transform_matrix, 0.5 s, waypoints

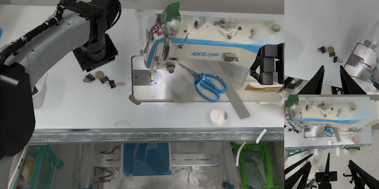R 277 -300 320, 46 -1 -89, -1 -100 0, 93. L 458 56 98, 29 -2 -96, 44 -89 15, 39. Camera 5 2 691, 51 -10 -86, -4 -100 9
right matrix: 0.885 -0.012 0.465 0.277 -0.010 -1.000 -0.007 -0.300 0.465 0.002 -0.885 0.320; gripper: 0.093
left matrix: 0.853 0.437 0.286 0.458 0.462 -0.887 -0.023 0.056 0.244 0.151 -0.958 0.098; gripper: 0.039

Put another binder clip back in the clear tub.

left matrix: 0.804 0.559 0.200 0.457 0.554 -0.828 0.088 0.030 0.215 0.040 -0.976 0.054; gripper: 0.040
